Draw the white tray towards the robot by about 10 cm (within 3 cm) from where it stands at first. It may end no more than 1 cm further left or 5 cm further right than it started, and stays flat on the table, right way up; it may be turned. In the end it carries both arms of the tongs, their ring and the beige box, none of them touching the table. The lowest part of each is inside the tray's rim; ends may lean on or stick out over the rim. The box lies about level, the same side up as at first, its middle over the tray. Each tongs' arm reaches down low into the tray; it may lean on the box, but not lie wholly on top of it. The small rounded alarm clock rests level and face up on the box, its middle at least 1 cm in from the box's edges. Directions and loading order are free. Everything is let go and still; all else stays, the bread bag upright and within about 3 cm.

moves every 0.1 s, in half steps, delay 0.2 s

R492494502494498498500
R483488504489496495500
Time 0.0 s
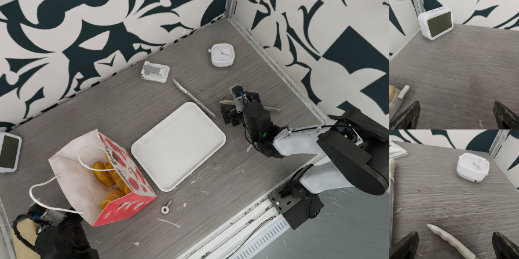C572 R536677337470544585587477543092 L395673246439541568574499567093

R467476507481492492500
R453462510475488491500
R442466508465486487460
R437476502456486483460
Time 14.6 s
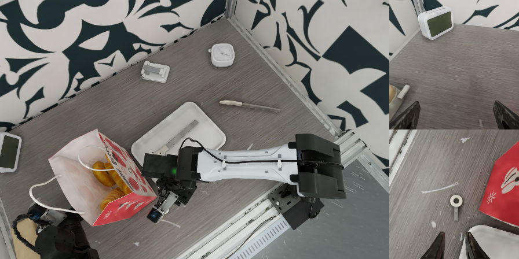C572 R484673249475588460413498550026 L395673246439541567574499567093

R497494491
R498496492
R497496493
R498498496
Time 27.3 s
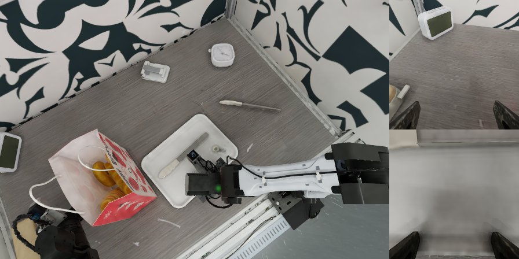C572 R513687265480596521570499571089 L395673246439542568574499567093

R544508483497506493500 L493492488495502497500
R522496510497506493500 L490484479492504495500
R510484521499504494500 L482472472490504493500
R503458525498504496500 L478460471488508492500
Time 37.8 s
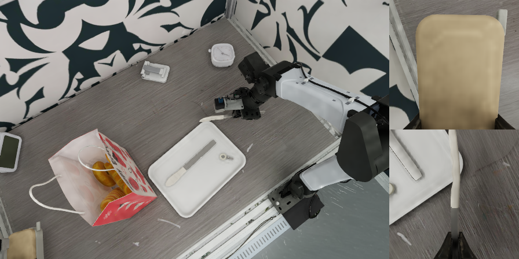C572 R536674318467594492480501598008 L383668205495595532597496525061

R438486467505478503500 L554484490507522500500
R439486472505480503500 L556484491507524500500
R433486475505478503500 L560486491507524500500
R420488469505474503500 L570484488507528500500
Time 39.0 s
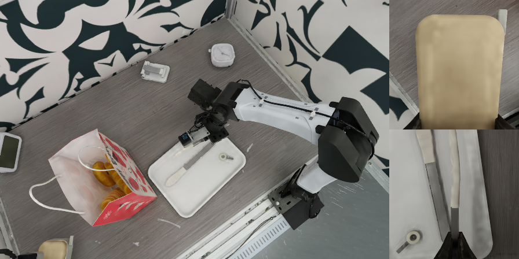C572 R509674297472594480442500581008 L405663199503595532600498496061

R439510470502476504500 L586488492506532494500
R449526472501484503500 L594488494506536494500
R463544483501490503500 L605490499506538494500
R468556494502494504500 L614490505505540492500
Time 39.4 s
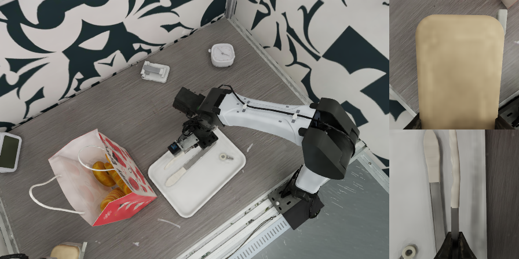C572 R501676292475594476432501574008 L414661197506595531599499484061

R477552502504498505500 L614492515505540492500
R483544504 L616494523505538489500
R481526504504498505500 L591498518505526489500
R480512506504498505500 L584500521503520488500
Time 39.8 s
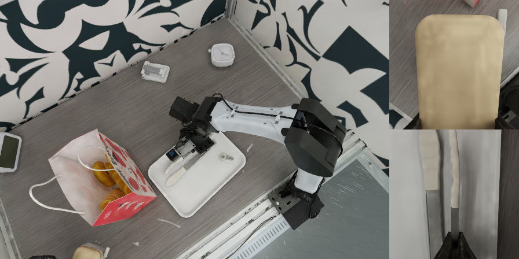C572 R499684290477594475430502572008 L427658198510595530594501466061

R481504504 L584502526503516488500
R484502502 L586502532503516488500
R487502501 L580502531501512487500
R487490501502498501520 L570502529500506488500
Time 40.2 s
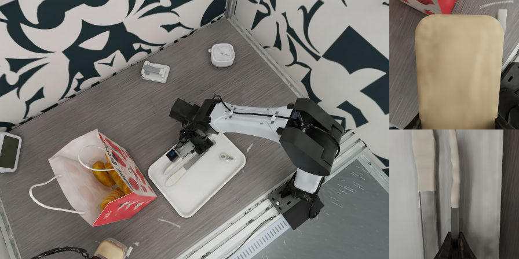C572 R498686290475594476430500572008 L439657202515595529587501450061

R489474502502500501520 L565504528500504488500
R491444506501500503513 L560506529498502492500
R495418508 L553504529499502494500
R504414524502510501540 L550504533499502497500
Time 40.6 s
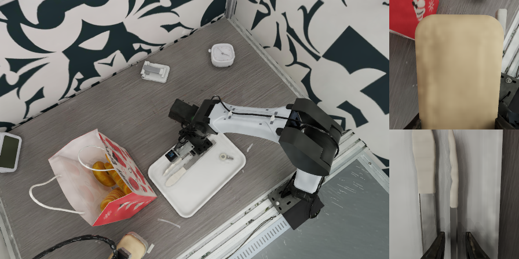C572 R497686290475594476430500571026 L451657207522594526580499440061

R515416539502522501540 L546504535501500498500
R527436551502536501540 L550504540501504498500
R530456560500548500527 L552504545501504498500
R529470566502554501518 L556504553503502499500
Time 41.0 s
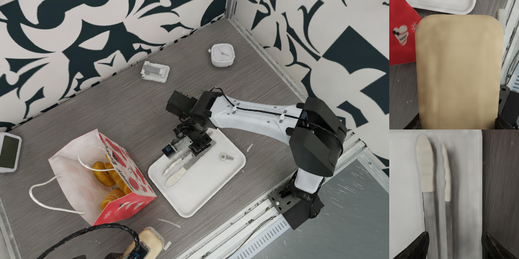C572 R497677293474594477433500574070 L461657211525594523574497432061

R531478570502558501500 L561500561
R531482573502558501500 L564496570509492501500
R527480577505558503500 L566492578510488499500
R517478559505544503500 L547488571513484499500
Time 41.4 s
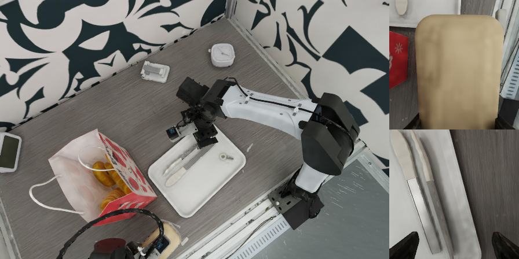C572 R502675302471594483454502589091 L472659216527595517568494427061

R515478557507542504500 L548486574516484498500
R517476561507544504500 L555486574517486496500
R516476556506538506500 L549484565514492497500
R520476561507542504500 L552488574515492495500
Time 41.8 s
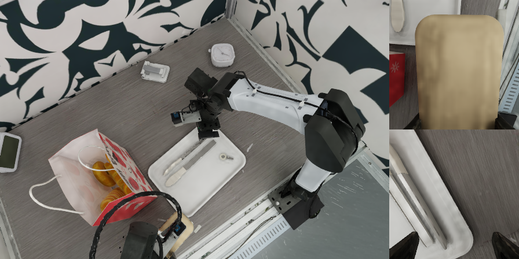C572 R505675310469594490475502597091 L480661223525596515569493428061

R521476564507546504500 L554492578514492497500
R517476554507538504500 L549490568514494497500
R520476561507542504500 L551494576515496495500
R521476566507546504500 L550496580515498495500
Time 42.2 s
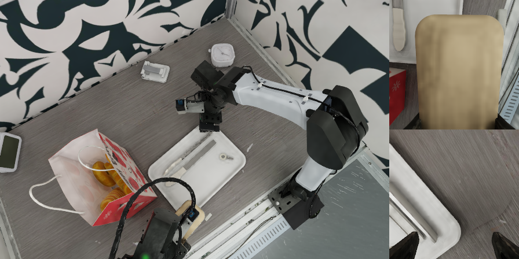C572 R508675317468595496494503600091 L488662230524596516570494429061

R515476557507538504500 L543494573513500494500
R518476564508542505500 L544500579513504494500
R516476570508546505500 L544502583513506494500
R511476564508540505500 L539500573513506494500
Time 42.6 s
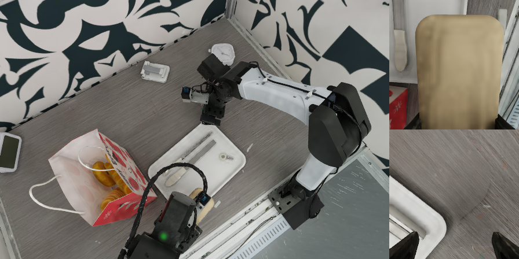C572 R512675323469595502513503599091 L494664239524596516570494429061

R514474571508542505500 L539506580513510494500
R512476577508546505500 L539508583513512494500
R510480569509538504500 L535504575513512494500
R516486575508544503500 L535510575512512493500
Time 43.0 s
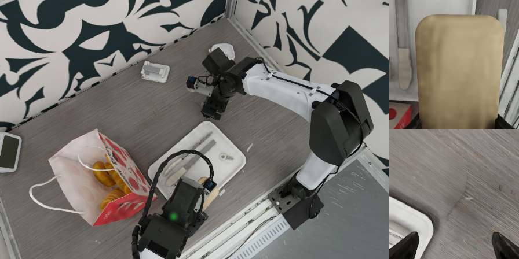C572 R515674330470595508531502595091 L498668248524596516569495428061

R518488579506548502500 L532512568512514493500
R522484591508556503500 L530520567512512493500
R528484597508560503500 L525528561512510493500
R530484593508560503500 L517534544512506493500
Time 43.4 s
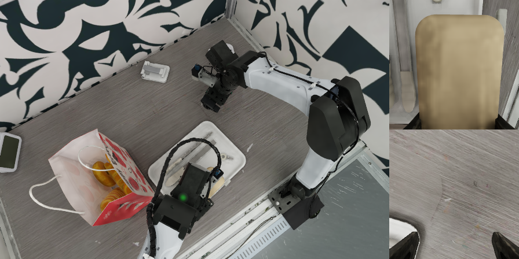C572 R518674338472595515550501587091 L503672256525596515566495425061

R530484593506562502500 L513534535512504493500
R531484592506562502500 L511530526512504493500
R532484590506562502500 L508532517509504494500
R536486588506562499500 L504532512506504494500
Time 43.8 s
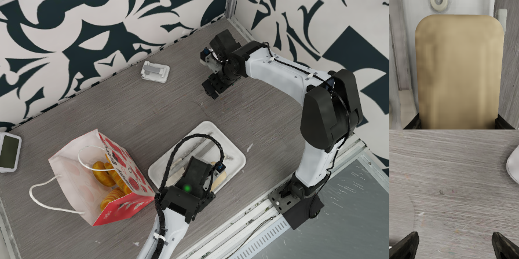C572 R521674350478595523572500570091 L505678261526595516564496424061

R538486584506562499500 L504528512505504496500
R531488563506546499500 L504520512505504496500
R531488556504544500500 L502512511505502496500
R528486552504540500500 L502508508505502496500
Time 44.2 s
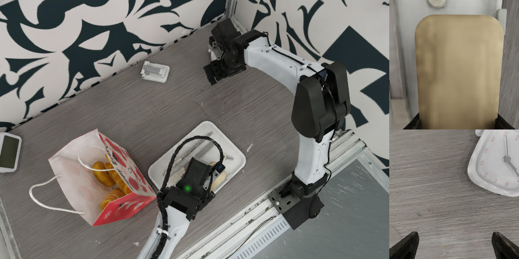C572 R524674361485595528588500548091 L505682261526595517564496423061

R524484558506538499500 L500506507505502496500
R523486549506530499500 L501504506
R523488541506528499500 L501504506
R523490534504524498500 L500502504
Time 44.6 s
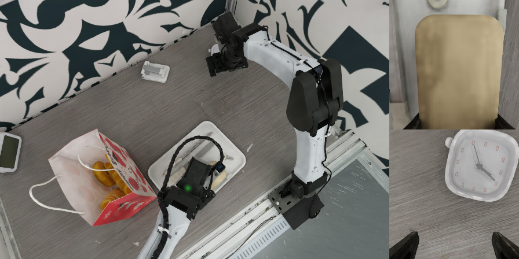C572 R527674367490595530595500532091 L505683262526595518564497423061

R519488536506524499500
R518486538506522499500
R519486536506522499500
R519486536506520499500
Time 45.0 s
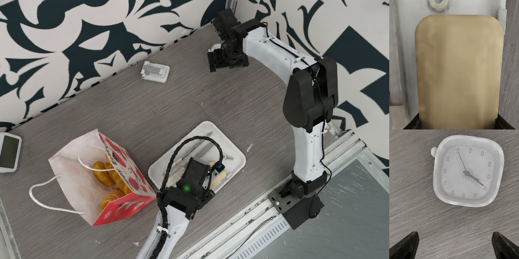C572 R528674370493595530597500523091 L505684263528594519564497423061

R522488533506520499500
R519490526507516497500
R516488523507512497500
R513488520507508497500
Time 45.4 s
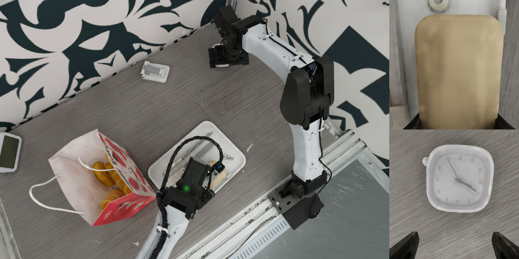C572 R529674373495595531599500516091 L505684263528594519563497423061

R510488521507506500500
R509488523507506500500 L500498500500500500526
R509488523507506500500 L500498500500500500526
R509488520507504500500 L500498500500500500516
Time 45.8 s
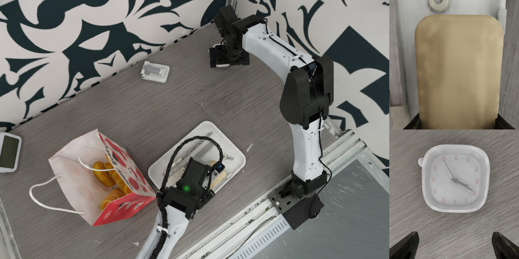C572 R530674373496595530599499514091 L505684263528594519563497423066

R506492513506504499500
R503496507
R497496505
R497496505
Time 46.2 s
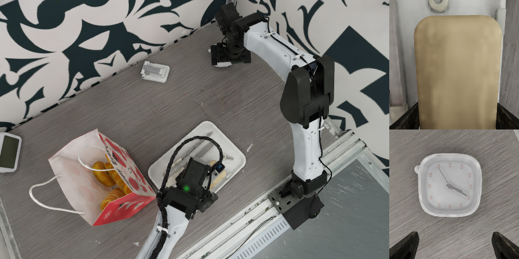C572 R531673375498595532599498512091 L505684263528594519563497423086

R496498502
hold
hold
hold
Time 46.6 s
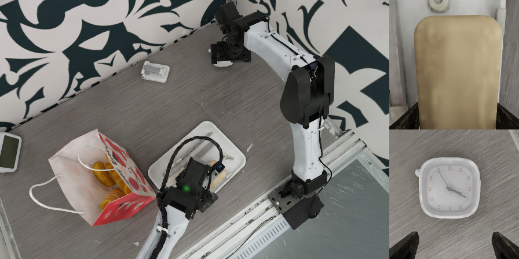C572 R531672376498594534599498511091 L505684263528594519563497423086

R499502497
R499502497
R499504497
R499502497
R499502497
R499502497
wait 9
L494472494
L486446489
L481424474
L478414464
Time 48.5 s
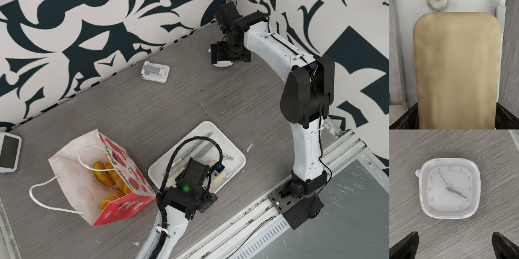C572 R531672376498594534599498511091 L505683262528594518563496423086

L478418453
L483450460
R496512502 L479468448493502503500
R491524503 L476480434491500503500
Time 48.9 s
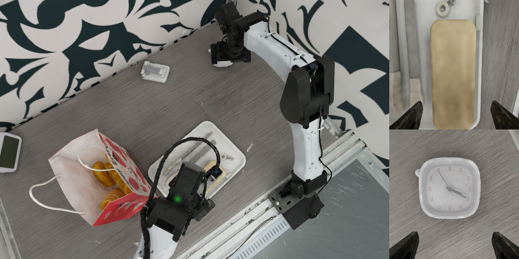C572 R531672376498594534599498511091 L502669257529593522563498423086

R488532507 L472478418493500503500
R490526508 L476488430493500503500
R489528510 L470494428493500503500
R489530510 L463500428491498503500
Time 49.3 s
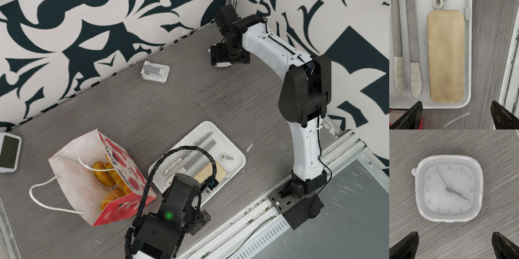C572 R531675376498595533599498511091 L498662249529593522563499422086

R488538511503502502500 L455500416491498503500
R490534508 L464500434491500503500
R491528511 L457502441493500503500
R491520513 L450512444491500503500
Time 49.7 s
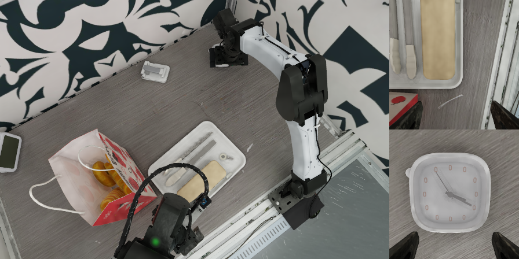C572 R530680377498595532599498511091 L493658239529593523564499423086

R490516515 L445516441490498505500
R493514515 L454512446491500503500
R494508513 L471512460491502503500
R493502515 L475518465489504502500
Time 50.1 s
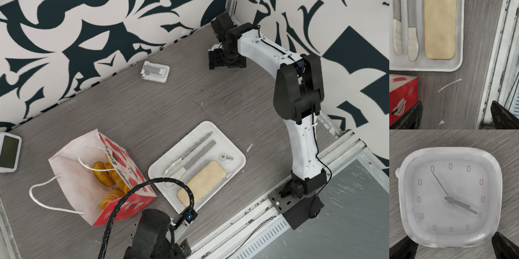C572 R530684378499595532599498511091 L485656232529593524566499424086

R494500517 L479520470489504502500
R494500520 L478520471492502502500
R494498520 L483516475492502502500
R491494521505500503500 L485516476493502500500
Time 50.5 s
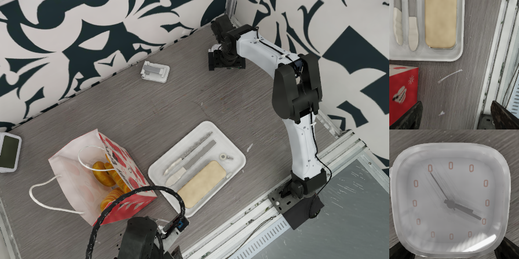C572 R530687378499595531599498511091 L481656228528593523566499425086

R491490521505500503500 L487516480492502502500
R492490519505500503500 L487518480492502502500
R495492516 L487518480492502502500
R497494512 L492518483493502500500
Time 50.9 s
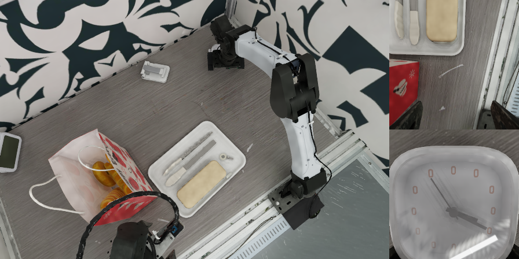C572 R529688380499595532599498511091 L478655226528593524566499425086

R497492512 L497518486491502499500
R496490509 L500516488491504499500
R499488509 L501518491491502499500
R497488508503500502460 L501518491493502500500
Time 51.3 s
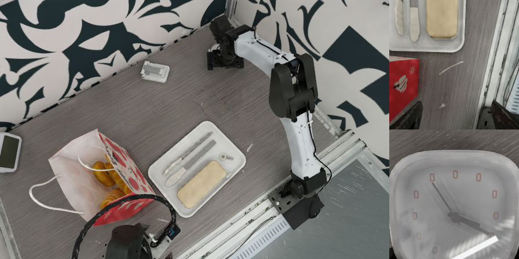C572 R529688380499595532599498511091 L477655225528593524566499425086

R497488508503500502460 L503516492493502500500
R497490508503500502460 L502514494493502500500
R497490508503500502460 L502510497
R497490508503500502460 L501508498
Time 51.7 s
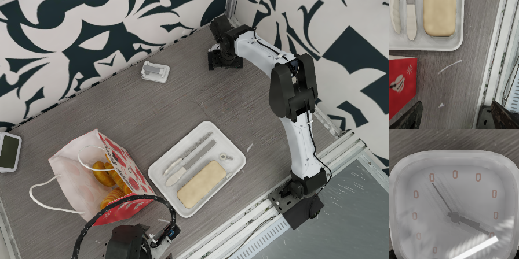C572 R529688380499595532599498511085 L476656224528593522565498424086

R497492508 L501504498
R498494506
R500496504
hold
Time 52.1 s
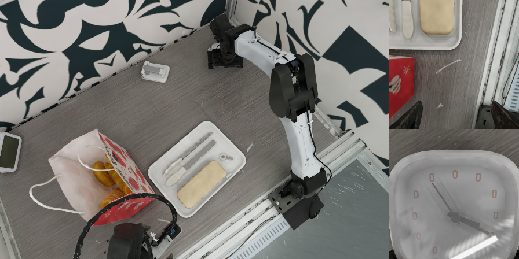C572 R528687381498595533599498511085 L477657224528594520565496424086

hold
R502472501
R502444501
R499408483
R498386458
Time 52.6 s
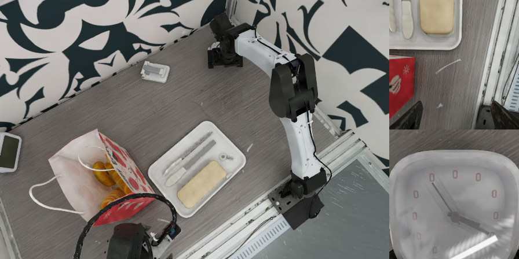C572 R528686381498594533599499511085 L477658224528594520565496424086

R497404424498492499490
R494412406502484501490
R486430408503478502490
R479452410505476503490
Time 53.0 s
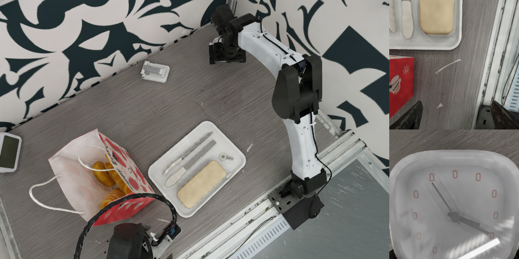C572 R529676377498595531599498511085 L477658224528594520565496424086

R476470415507476504490
R481480409506476502490
R480476435507482504490
R477468440508482505490
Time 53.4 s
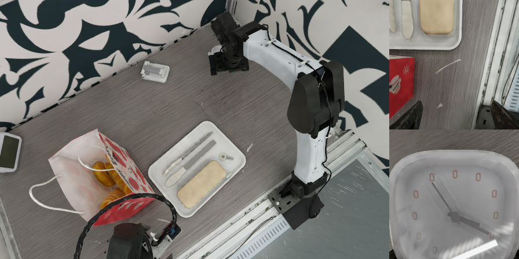C572 R529672362496596529598498521085 L477658224528594520565496424086

R480470435510482507490
R486476412507478504490
R485476428507482504490
R481476433507482504490
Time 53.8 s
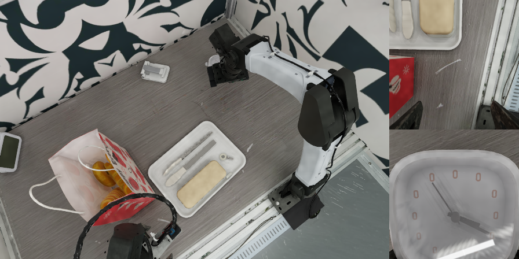C572 R527671351493595529596498529085 L477658224528594520565496424086

R482480431508482505490
R487486410505480503490
R487484427505482503490
R487480432507484504490
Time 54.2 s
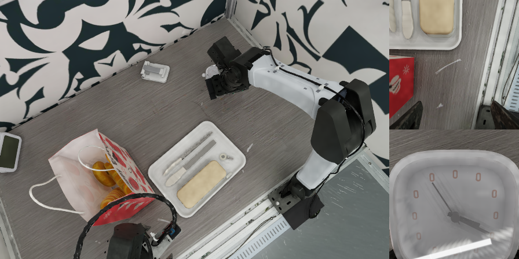C572 R525670340490595529593498537085 L477658224528594520565496424086

R489484429507484504490
R492488409503482502490
R492488428503484502490
R492488431503486502490
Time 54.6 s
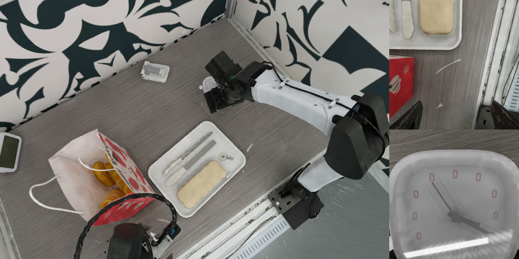C572 R523669329487595529589499545085 L477658224528594520565496424086

R498492425503486502490
R500496407503486499490
R497494427504488500490
R500492431504490500490
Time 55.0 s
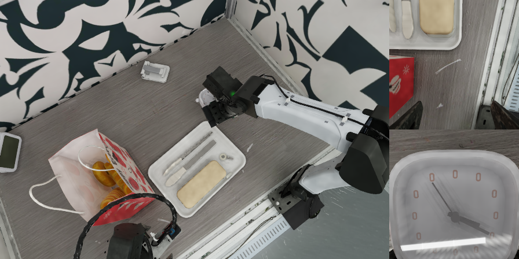C572 R521668317484595527585499553085 L477658224528594520565496424086

R504496428503490499490
R506500413503488499490
R505498429503490499490
R509498432503492499490
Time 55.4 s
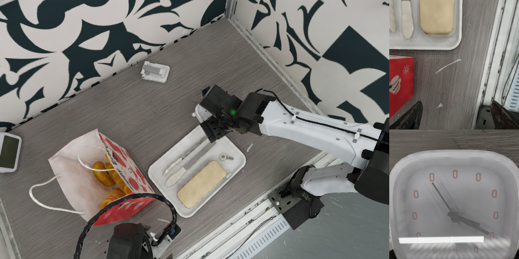C572 R519667305480594526580500561085 L477658224528594520565496424086

R511500428504492498490
R511502414502488497490
R511502431502490497490
R512502437502492497490
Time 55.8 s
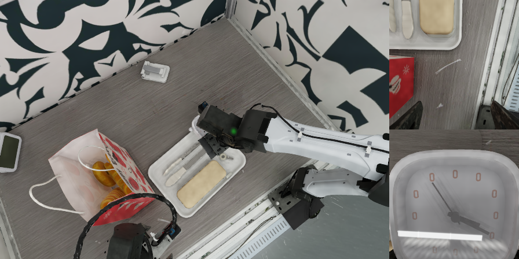C572 R517667294478594525574500567085 L477658224528594520565496424086

R513502432504492498490
R512502415504490498490
R515502436504492498490
R515502440504494498490
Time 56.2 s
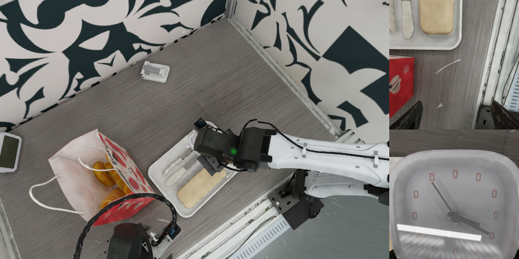C572 R516666282476594522568500573085 L477658224528594520565496424086

R516504439505494496490
R513504420505490496490
R515504440504492498490
R513506447506494499490
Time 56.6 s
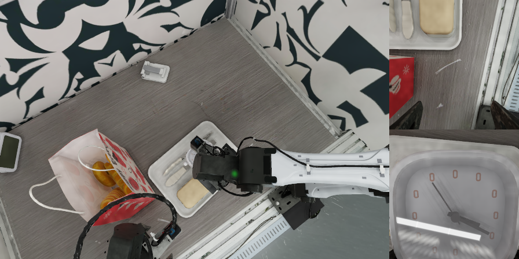C572 R515666270474594520562500579085 L477658224528594520565496424086

R511508443506492499490
R510526447506492499490
R512544463505498496490
R513554492507504497490
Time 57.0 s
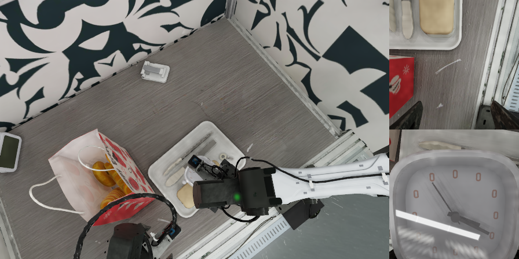C572 R514666258472594517555501583085 L477658224528594520565496424086

R512554503507506497490
R508534505507504500490
R504518505506502502490
R505510503506502502490
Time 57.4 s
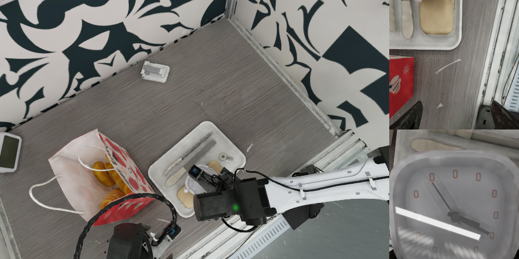C572 R515672255474595517555500584085 L477658224528594520565496424086

R509510504507502500490
R511510505506502499514
R513510506507500497508
R511510505506500499508
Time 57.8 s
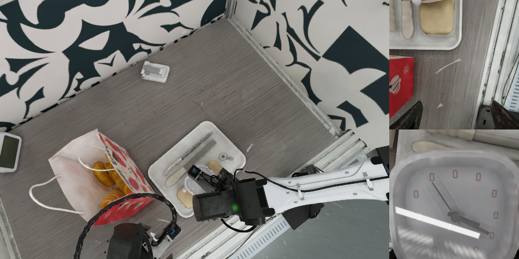C572 R514673255472594517555501583085 L477658224528594520565496424086

R511508502
R509504501
R504500500
R512486493
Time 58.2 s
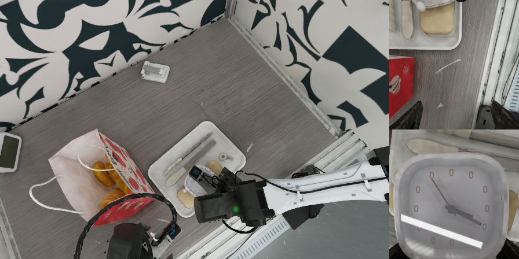C572 R515675255473594520555498583091 L477658224528594520565496424086

R520476487
R528458482
R530444484
R537426505
